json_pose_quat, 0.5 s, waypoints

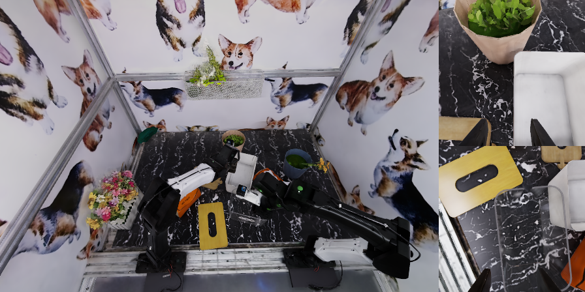R 157 -76 188, 23 37 -90, 92 -38 8, 42. L 408 7 142, 67 -24 -71, -31 -95 3, 43. Camera -122 60 896, 64 -1 -77, -3 -100 -1
{"right": {"position": [0.157, -0.076, 0.188], "rotation": [0.090, -0.806, -0.549, -0.202], "gripper": 0.042}, "left": {"position": [0.408, 0.007, 0.142], "rotation": [0.073, 0.912, -0.142, 0.377], "gripper": 0.043}}

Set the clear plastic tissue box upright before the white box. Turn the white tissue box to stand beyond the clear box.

{"right": {"position": [0.148, -0.064, 0.157], "rotation": [0.103, -0.784, -0.588, -0.172]}, "left": {"rotation": [0.070, 0.913, -0.140, 0.377], "gripper": 0.042}}
